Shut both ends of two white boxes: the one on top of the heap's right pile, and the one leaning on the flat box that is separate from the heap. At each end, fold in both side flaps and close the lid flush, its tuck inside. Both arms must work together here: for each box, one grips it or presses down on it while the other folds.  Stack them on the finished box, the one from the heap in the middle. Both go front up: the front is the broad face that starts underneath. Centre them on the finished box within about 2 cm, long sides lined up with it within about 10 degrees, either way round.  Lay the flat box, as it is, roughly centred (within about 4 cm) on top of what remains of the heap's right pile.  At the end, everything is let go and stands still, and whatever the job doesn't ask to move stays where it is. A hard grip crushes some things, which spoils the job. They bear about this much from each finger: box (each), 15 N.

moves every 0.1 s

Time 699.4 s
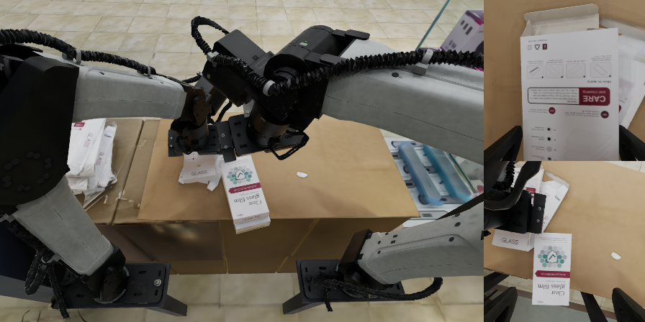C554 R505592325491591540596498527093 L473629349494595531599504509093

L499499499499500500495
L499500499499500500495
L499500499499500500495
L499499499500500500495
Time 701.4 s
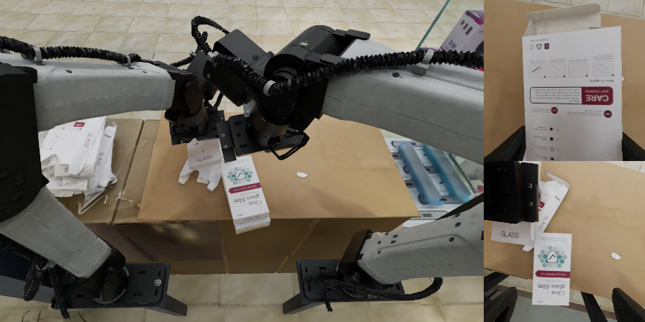C554 R506591325490591541596498527093 L475617354500590543598492516081

L522476538519488477500
L525477541520487475500
L524479541521488474500
L524482538520488473500
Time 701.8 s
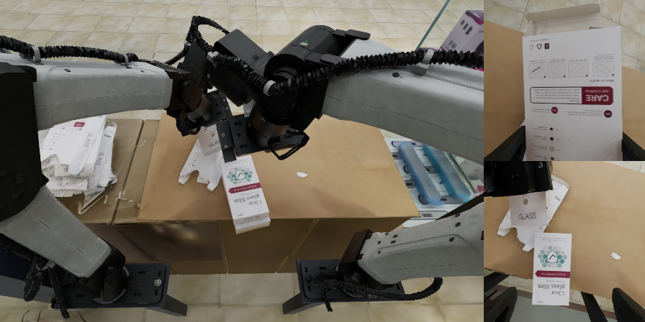C554 R506591325490591541596498527093 L479612364509581557592472526081

R493502507497503507495 L522486535518489473500
R487503513495505514495 L521486534518489472500
R480503519493506521495 L520484533518490472500
R473503520492506524495 L518483532519491472500
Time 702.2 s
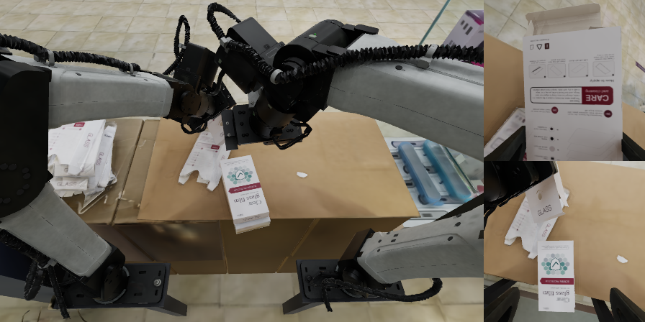C554 R505591329483590539597510520088 L483610372517570569580450532081

R470503522492505526495 L517479530519492471500
R468503523492504527495 L516476528520493470500
R469502526492503527495 L515473525520494470500
R470502527493502528495 L514470523520495470500
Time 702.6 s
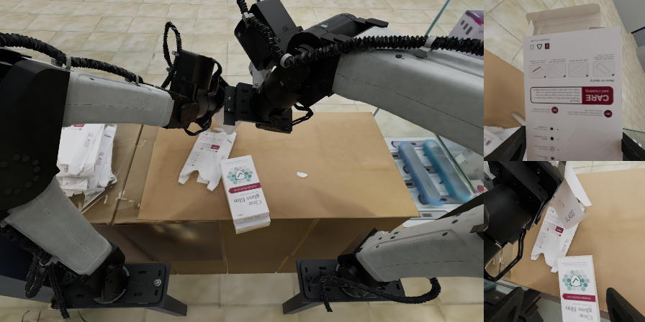C554 R501589337467586539594530512082 L484608378522558579566432532081

R472499529494501528495 L512468520520496470500
R474497530495500529495 L511466517521496469500
R478497530495499529495 L509464513521497469500
R480496530496498529495 L508462509521498469500
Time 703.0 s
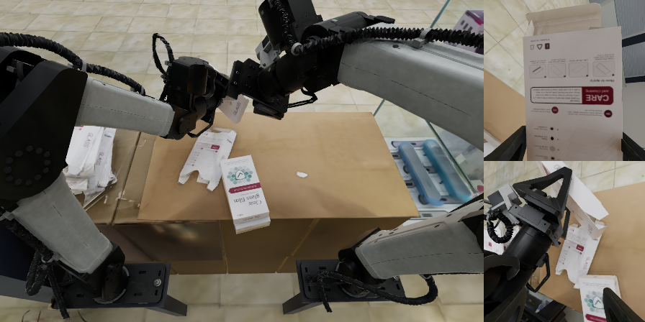C554 R498584349446574540582556506074 L485604383527539588542413525081

R484494530498496529495 L505459506522500469500
R487491530499495530495 L503456503523501469500
R492488530501493530495 L501455498523502469500
R496486529503492530495 L500454494523503470500
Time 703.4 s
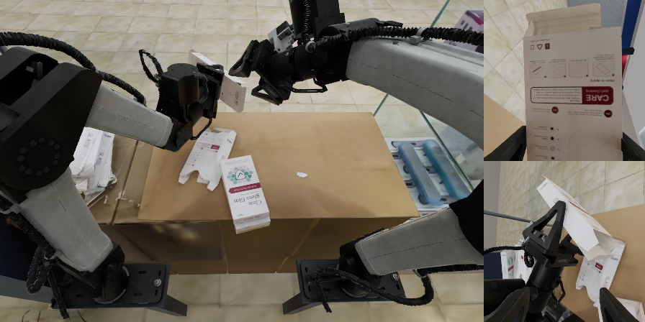C554 R500578360430557543565576506068 L484598385530519593519403514081

R500485526505490529495 L499451488524504470500
R504485523506489528495 L497450485524505470500
R499491513504489521495 L499458486520505477500
R501494508505488520495 L502465488516505484500
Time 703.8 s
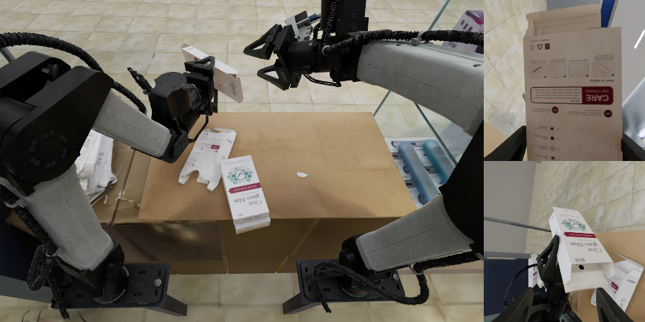C554 R505573369419537545547588512061 L482591383531499595497400500081

R503497504506487519495 L504472490512505490500
R505502503505487518495 L504479490510505494500
R501510500503489514495 L504485491508505496500
R491514494501489511495 L504487491507505497500
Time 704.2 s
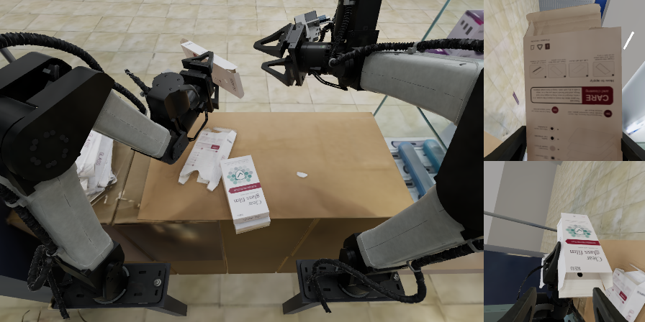C554 R508571371412523543533592519055 L482588383532494594492400496081

R487517490500489509495 L503487493507504497500
R488518491499490508495 L502488495506502497500
R489519492499491507495 L501489497505501498500
R490519492498492506495 L500493498503500499500
